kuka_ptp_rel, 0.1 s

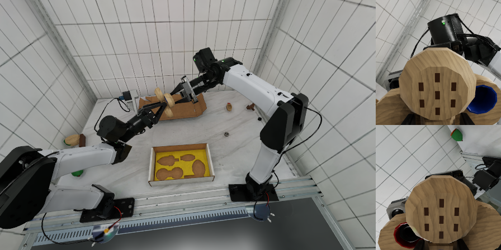R joints 34 98 102 -55 -64 82, 272 14 328, -19 92 -35, -59 -39 -71, 28. L joints -32 73 26 72 29 -46, 259 48 320, 42 -83 36, -83 -20 51, 38. Camera -164 -1 675, 66 -7 -75, -11 -99 0

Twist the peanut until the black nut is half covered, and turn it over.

R: GRIP(16.6)
L: PTP_REL {A1 -0.07, A2 -0.07, A3 0.02, A4 -0.27, A5 -0.21, A6 0.01}
L: GRIP(23.7)
